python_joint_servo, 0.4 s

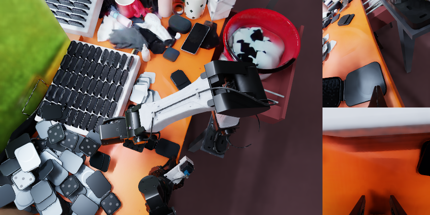R joints 31 98 56 -43 4 29, 265 -74 34, 12 0 -99, 2 -100 0, 37. L joints -46 93 9 43 35 55, 125 -48 16, 2 -84 -54, -88 24 -40, 0. Camera 146 7 770, 11 -28 -96, -93 -36 0
right.servo_j([0.538, 1.703, 0.980, -0.747, 0.066, 0.510])
right.gripper.move(0.037)
left.servo_j([-0.804, 1.623, 0.159, 0.744, 0.607, 0.957])
left.gripper.move(0.000)

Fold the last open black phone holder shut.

right.servo_j([0.546, 1.679, 0.949, -0.731, 0.073, 0.527])
right.gripper.move(0.036)
left.servo_j([-0.807, 1.627, 0.156, 0.699, 0.595, 0.950])
